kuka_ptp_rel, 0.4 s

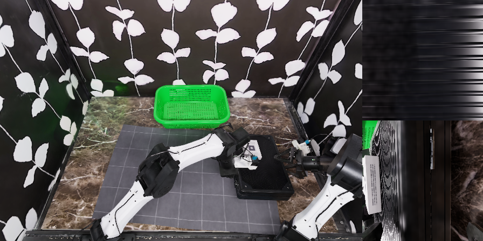R joints -38 116 68 -66 -52 -34, 297 -374 59, 31 76 -57, -13 -56 -82, 92. L joints -60 141 124 -62 14 32, 251 -158 48, -12 -30 -95, -99 2 12, 11. Camera -124 40 860, 63 1 -77, 1 -100 0

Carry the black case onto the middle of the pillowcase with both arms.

R: GRIP(92.9)
L: PTP_REL {A1 0.23, A2 1.05, A3 2.74, A4 -1.88, A5 0.70, A6 0.17}
L: GRIP(0.0)
